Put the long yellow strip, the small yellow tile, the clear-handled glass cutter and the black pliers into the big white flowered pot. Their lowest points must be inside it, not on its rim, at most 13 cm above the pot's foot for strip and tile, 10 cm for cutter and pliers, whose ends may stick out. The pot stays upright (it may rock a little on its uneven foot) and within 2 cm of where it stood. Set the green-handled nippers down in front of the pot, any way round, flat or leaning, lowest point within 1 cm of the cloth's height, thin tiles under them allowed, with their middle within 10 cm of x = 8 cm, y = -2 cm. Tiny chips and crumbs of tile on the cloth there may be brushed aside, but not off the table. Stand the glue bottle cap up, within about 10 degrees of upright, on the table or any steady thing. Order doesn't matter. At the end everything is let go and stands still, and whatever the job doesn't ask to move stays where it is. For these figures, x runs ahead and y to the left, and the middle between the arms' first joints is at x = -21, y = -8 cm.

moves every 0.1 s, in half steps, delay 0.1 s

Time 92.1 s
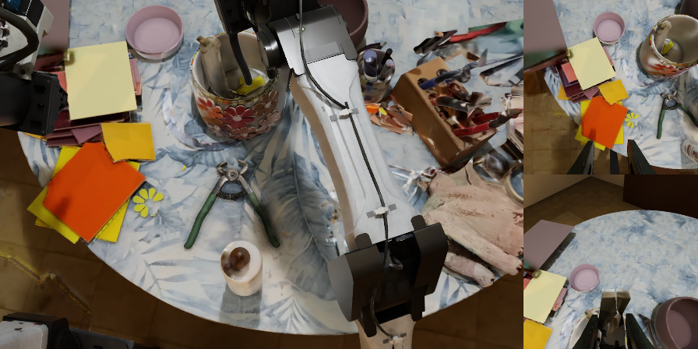C571 R490649375461555574589502546027 L433646329512587548598498478032

R449498510515490506490
R467518499513492506490
R489532484507494505490
R501514471507496505490
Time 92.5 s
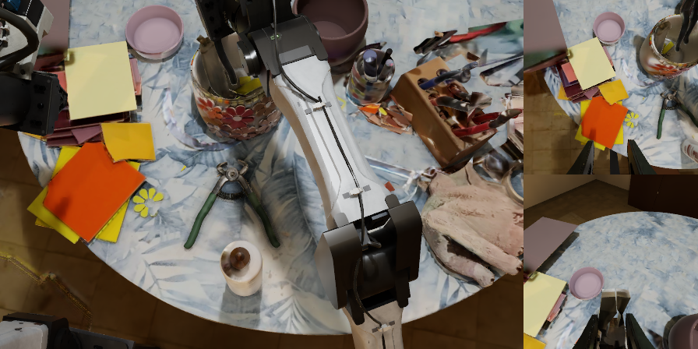C571 R483662379458555573587501549027 L433646329512587548598498478032

R501468471517496507490
R502432473522496511490
R500422478522496509490
R499422482518496509490
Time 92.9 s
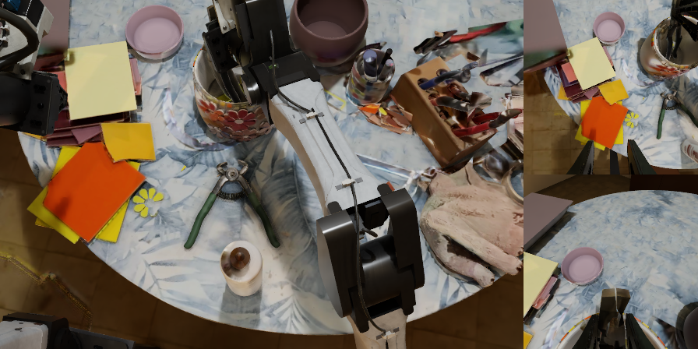C571 R484676377459556572587501549027 L433646329512587548598498478032

R498432486515496508490
R498442488513496508490
R496450488513496506490
R496456487511496506490
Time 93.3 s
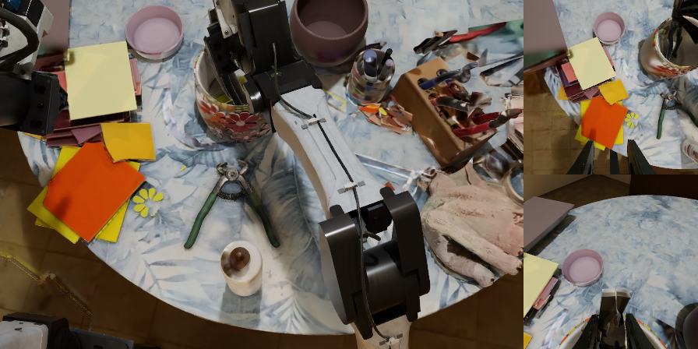C571 R484676376458553573587500549027 L433646329512587548598498478032

R496462487509496505490
R498468488507496505490
R496474488507496505490
R496478488505496503490
